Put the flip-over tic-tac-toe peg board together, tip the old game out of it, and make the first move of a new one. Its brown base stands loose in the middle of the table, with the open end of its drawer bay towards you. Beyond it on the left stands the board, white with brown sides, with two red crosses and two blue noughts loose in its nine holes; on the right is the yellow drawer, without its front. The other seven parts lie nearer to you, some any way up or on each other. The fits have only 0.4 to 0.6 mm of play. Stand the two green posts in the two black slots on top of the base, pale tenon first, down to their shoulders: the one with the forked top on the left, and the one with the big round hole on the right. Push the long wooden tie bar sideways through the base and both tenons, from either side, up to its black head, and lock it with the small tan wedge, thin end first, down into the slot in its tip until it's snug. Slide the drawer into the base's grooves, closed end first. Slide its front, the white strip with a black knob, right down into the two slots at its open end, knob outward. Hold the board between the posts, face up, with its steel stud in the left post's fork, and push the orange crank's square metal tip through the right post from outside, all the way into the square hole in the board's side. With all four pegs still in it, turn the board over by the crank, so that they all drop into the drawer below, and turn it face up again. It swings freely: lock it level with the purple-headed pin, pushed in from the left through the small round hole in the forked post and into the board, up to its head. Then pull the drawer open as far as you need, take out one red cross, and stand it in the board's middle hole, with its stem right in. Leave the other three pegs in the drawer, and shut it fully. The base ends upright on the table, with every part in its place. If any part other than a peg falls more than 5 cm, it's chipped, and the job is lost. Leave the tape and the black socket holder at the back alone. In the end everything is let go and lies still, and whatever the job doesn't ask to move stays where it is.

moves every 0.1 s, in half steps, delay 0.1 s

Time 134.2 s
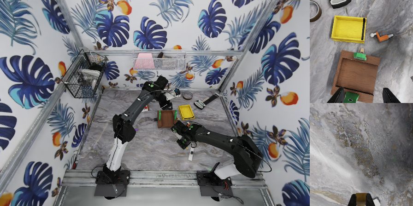C551 R543711339502598521577485562012 L522670385556581516527500404049

R490460592550532537490
R488458595550532537490
R488454597552532537490
R488452601552532537490
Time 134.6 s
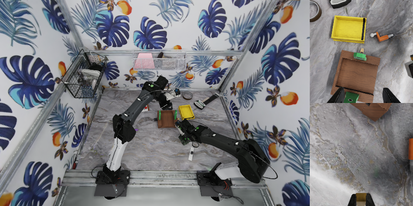C551 R545709349495593537587486547012 L522670385556581516527500404049

R487450603554532537490
R485446607554532539490
R485442609556532540490
R485442611556532540490
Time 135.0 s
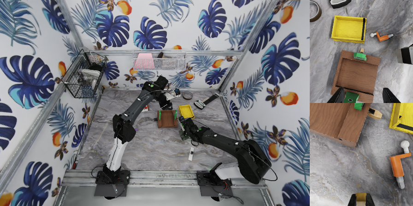C551 R546707359490584553594491532012 L522670385556581516527500404049

R485446613556534540490
R485450615554534539490
R483446611554532537490
R484444591546526531490
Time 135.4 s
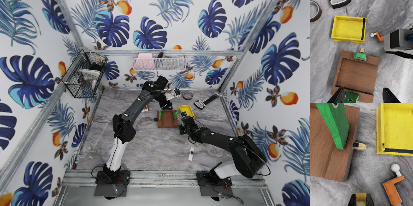C551 R546706372489573568599499517012 L522670385556581516527500404049

R485442581544522529490
R485442575540518527490
R487446571537518524490
R488448561533514520490
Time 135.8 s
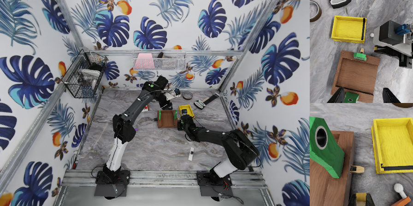C551 R545705379490564576600506508012 L522670385556581516527500404049

R486442557531512520490
R484438557531510518490
R482440557529510518490
R482442555527510516490
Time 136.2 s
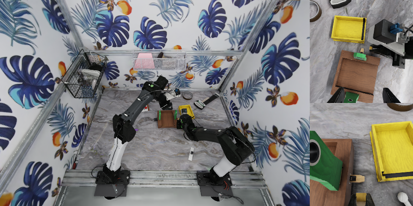C551 R545706383491560579600508505012 L522670385556581516527500404049

R487444547525510516490
R487446545525508514490
R487448543523508513490
R487448541523506513490
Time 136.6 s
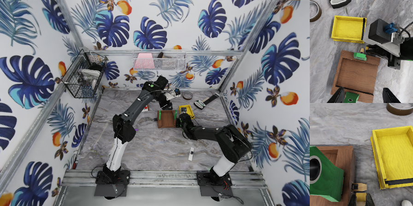C551 R544706386492558581599510503012 L522670385556581516527500404049

R488448535521506513490
R490446533521506513490
R492448532521506511490
R492448532521506511490
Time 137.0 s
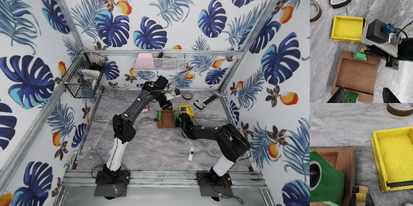C551 R544706387492558581599510503012 L522670385556581516527500404049

R492448532521504511490
R492452528519504511490
R493464522515502509490
R497476512510502505490
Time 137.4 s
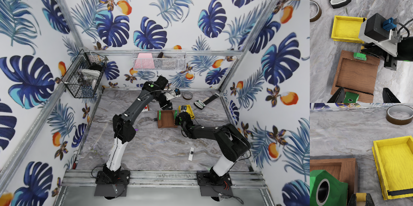C551 R543702389491553584599513502012 L522670385556581516527500404049

R497484508506502502490
R497486508506502502490
R497484508506500502490
R497486508506500502490
R498486506506500502490
R498486506506500502490
hold
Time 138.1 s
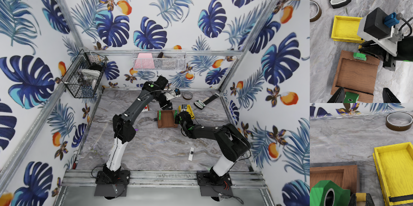C551 R542698391491548587599516502012 L522670385556581516527500404049

R503516490492498496490
R505522488490498495490
R505522488490498495490
R503520488492498496490
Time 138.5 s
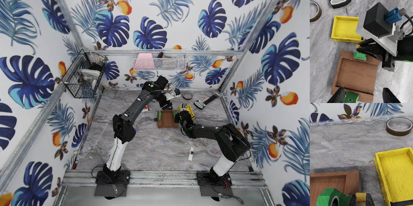C551 R542697392491547588599516502012 L522670385556581516527500404049

R501516490494498498490
R501512492
R501510492
R498508494
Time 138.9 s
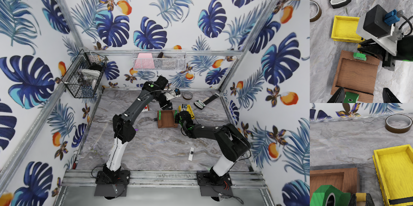C551 R543698391491549587599515501012 L522670385556581516527500404049

R498506494
R498502496
hold
hold
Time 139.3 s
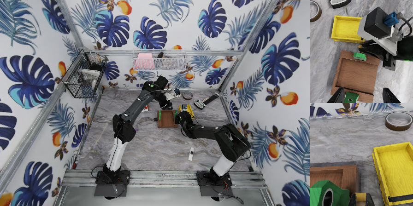C551 R543700390491550586599515502012 L522670385556581516527500404049

hold
R500496502
R500498502
R500500502
hold
R498500504
R498500504
R498500504
R498498504
R498500504
R498498504
R500500504
hold
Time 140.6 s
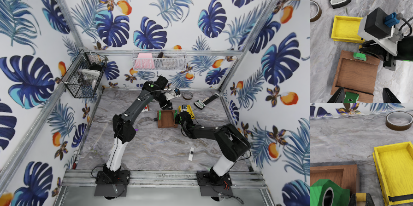C551 R543699390491550586599515502012 L522670385556581516527500404049

hold
hold
R500504502
R500504502
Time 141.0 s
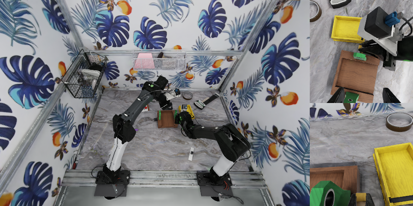C551 R543699391490549587599516502012 L522670385556581516527500404049

hold
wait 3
R500500502
R500502500
R500504502
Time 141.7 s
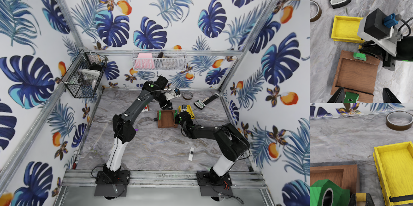C551 R543700390491550586599515502012 L522670385556581516527500404049

R500506502
R500506504
R500504506
R500504504
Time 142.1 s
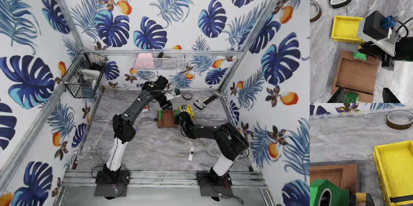C551 R543701391491550586599515502012 L522670385556581516527500404049

R500504504
R500504500506500500490
R500504498510500501490
R500506494516502501490
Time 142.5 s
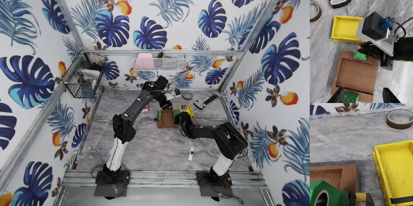C551 R543702391491549587599516502012 L522670385556581516527500404049

R501506492520502501490
R503504492520504499490
R504500492516504499490
R504498494512504497490
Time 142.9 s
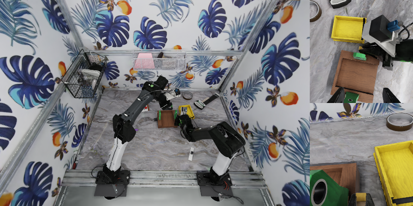C551 R543703390490543590598517503012 L522670385556581516527500404049

R504494496508504497490
R506494498506504496490
R506494498506504496490
R506494498506504496490
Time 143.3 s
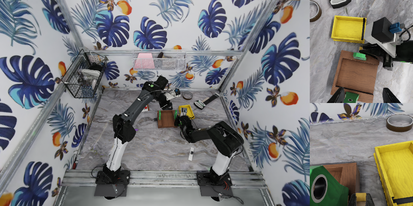C551 R543704390490541591598517503012 L522670385556581516527500404049

R506494498504504496490
R506496498
R504498498
R504498498
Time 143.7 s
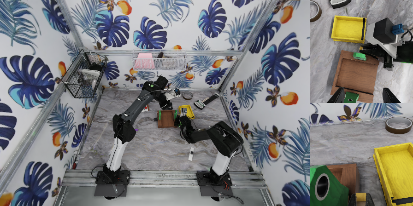C551 R542703390491539592599516503012 L522670385556581516527500404049

R504500500
R504500500
R504500500
hold
R502500500500500500490
R498502500
R498506498504500500490
R496512498
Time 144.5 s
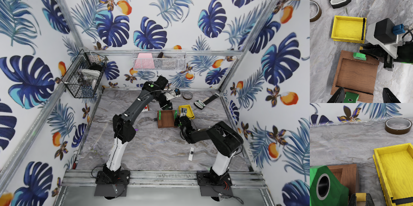C551 R543703389491539592599516503012 L522670385556581516527500404049

R498518500
R496524500
R494524500500498500490
R492524499
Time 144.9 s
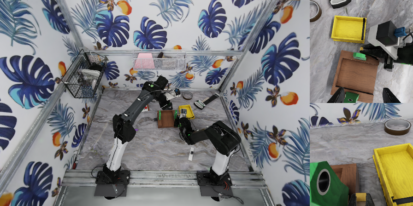C551 R542704389492536593599516502012 L522670385556581516527500404049

R492522499
R494520500
R494516500
R494514500
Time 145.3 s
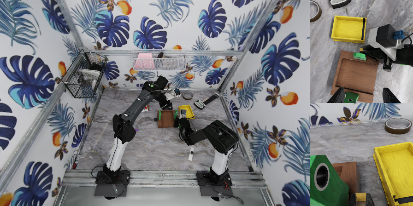C551 R542705389492536593599516502012 L522670385556581516527500404049

R494514500
R494514500
R496512500
R496510500
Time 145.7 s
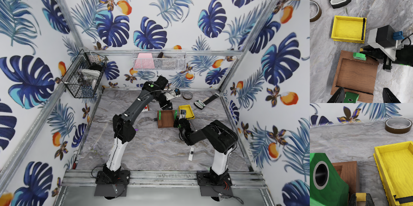C551 R542706389492536593599516502012 L522670385556581516527500404049

R496508500
R496508498
R496506498
R496506498
R496506498
R498506498
R498506498
R498506498
R498506498
R498506498
R500500500500500500507 L490496501500504498500
R502496500 L480494503498506494500
R502496500500500500514 L456508505499514488500
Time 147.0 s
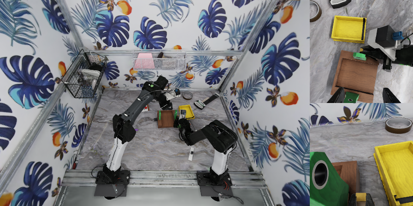C551 R542706389492535593599516502012 L522670386557581516527500404049

R500496500500500500505 L433520508499520480500
R502494500 L439508506503520478500
R500488502 L453502509514522473500
R502486502 L469506508518524469500
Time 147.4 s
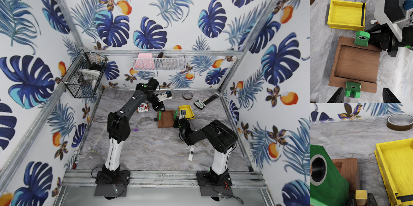C551 R542707389491538592599515503018 L510679388560580509524493403049

R502486502 L468524500516526467500
R502486502 L482508505516522473500
R502484500 L483516511518518473500
R502482496 L489520509518518473500
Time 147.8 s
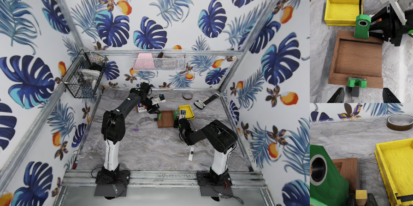C551 R542707389491538592599515503018 L504686388568573506516493401049

R502480496 L488536503514516475500
R505472486 L492530505513514479500
R507464478 L497520510513510481500
R506460472506504500500 L506504506511508485500
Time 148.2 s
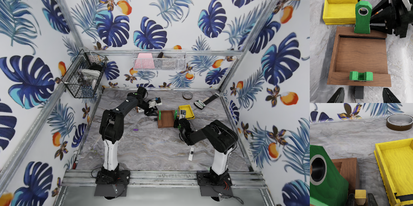C551 R542707388491538592599515503018 L501694389574568505510496401049

R504462472 L508498501507508488500
R506470474 L506492498505506490500
R508476476 L504494496503504492500
R515476479498502500500 L502496494498504494500
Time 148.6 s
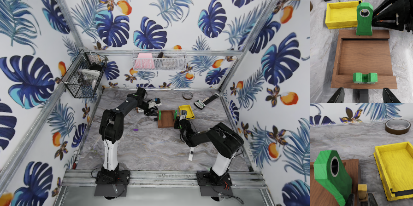C551 R542702385491536593599515503018 L502695390576565507508500400049

R521474481494500500500 L500496494498504494500
R537478488488498497500 L500494494
R548484495480496495500 L500496496
R570498504471492490506
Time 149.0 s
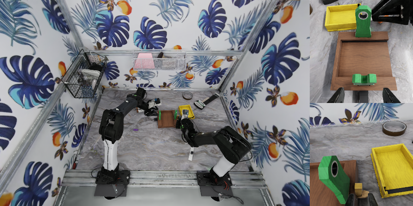C551 R545698384492539592599515503018 L502695390578563506507500400049

R576506509463486486506
R548502507471484488500
R542502509471480488500
R544508507467478488500
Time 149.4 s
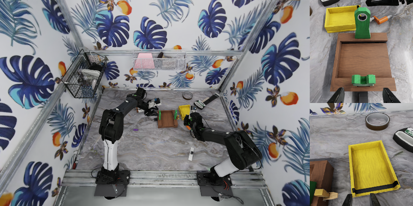C551 R559699387495552585599510500023 L502694390578562505506500400049

R549504511469480488500
R549502513471482490500
R532510508473480490500
R524516506474480492500
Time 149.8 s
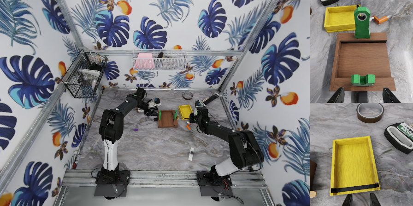C551 R568699391494564577600506503023 L502695389578562505506500400049

R520522503476484492500
R518520501480486495500
R510512503486488495500
R508506504490490497500
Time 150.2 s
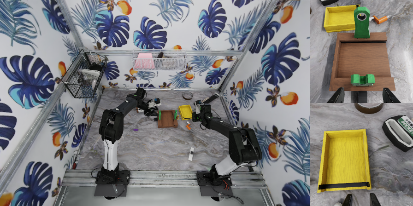C551 R573702392492572569600504508023 L502695389578562505506500400049

R506504506492490497500
R507504510494492498500
R509504511494492498500
R507504510494494498500
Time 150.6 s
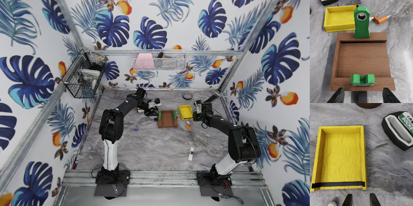C551 R575703393492575565599503510023 L502695389578562505506500400049

R503500508496494498500
R498496506
R496494504
R498494504
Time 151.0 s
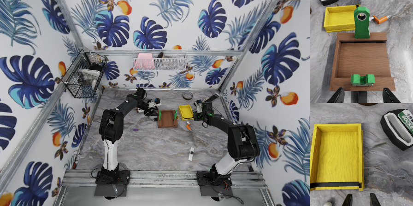C551 R576704394492577563599502511023 L502695389578562505506500400049

R498494506
R496492506
R498494506
R498498504
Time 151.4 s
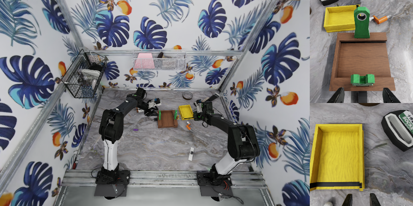C551 R575704394491577563599502512023 L502695389578562505506500400049

hold
hold
hold
hold
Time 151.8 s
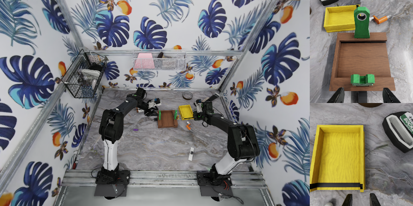C551 R575704395490577563599502513023 L502695389578562505506500400049

hold
R500508504 L504506500
R499516510 L508510501
R499530518 L514518501
R498534526 L518522505
R498530530506500500500 L520524507500498502500
R498514528508500501500 L520522507
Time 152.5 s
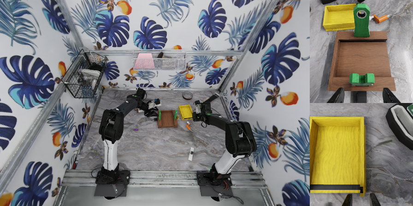C551 R575710396491579560599502513023 L502696389578562505507499400049

R498504526510502501500 L520524505
R498500526510502503500 L518528505
R498502524508502501500 L516532505
R499508522506502500500 L516536505
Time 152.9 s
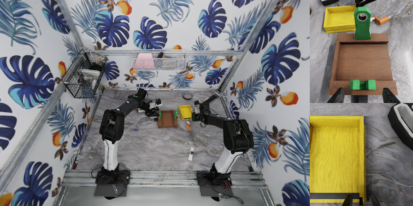C551 R575713398491579561599502513023 L504696390578562506507500400049

R499508520506502500500 L516536505
R499506518506502500500 L516534505
R499506518506502500500 L514532503
R499500516506502500500 L512530503
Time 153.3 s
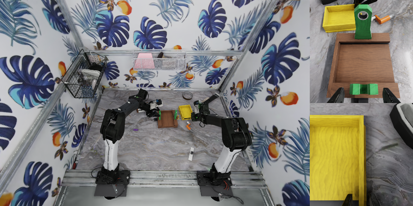C551 R575716399491579561599502513023 L505698390578562506507500400049

R499496512506502500500 L512528503
R499494510506502500500 L510526503
R499494508 L510524503
R499494508 L510524503
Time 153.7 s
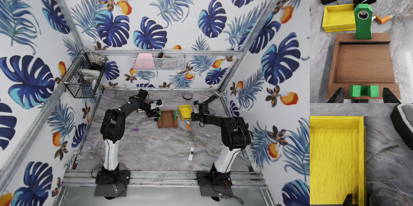C551 R574716400491578562599502513023 L505698390578562506507500400049

R500496506 L510524503
R500496506 L508522501
L504510502
hold
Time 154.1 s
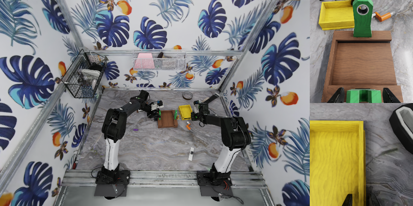C551 R574716401490577563599502513023 L506701390577563505507499400049

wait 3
R500502498
R500502498
hold
hold
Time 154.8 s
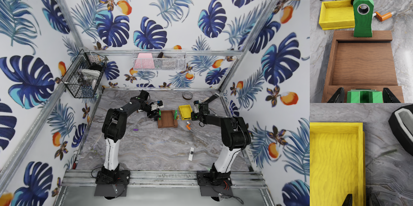C551 R574715401491577564599502512023 L506702390577563505507499400049

hold
R500502498500500500477 L500498500502500500469
R500502498500500500477 L500498500502500500469
R500502498500500500491 L500498500502500500482
R500502498500500500494 L500498500502500500488
